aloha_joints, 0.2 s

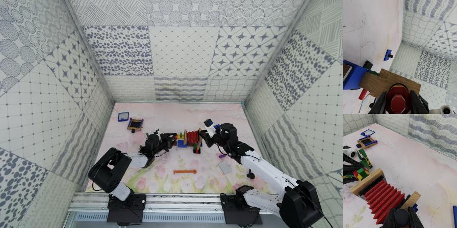R joints 22 69 43 -6 -16 -10, 327 -113 197, 64 58 -50, 67 -74 0, 17. L joints -31 91 28 48 17 -100, 334 48 135, 64 -73 -25, 37 1 93, 32. Camera -95 65 906, 62 1 -78, 1 -100 0
[-0.543, 1.590, 0.488, 0.846, 0.291, -1.744, 0.37, 0.389, 1.197, 0.749, -0.099, -0.279, -0.175, 0.19]

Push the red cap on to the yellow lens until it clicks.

[-0.545, 1.590, 0.488, 0.846, 0.286, -1.745, 0.00, 0.389, 1.197, 0.749, -0.099, -0.278, -0.175, 0.00]
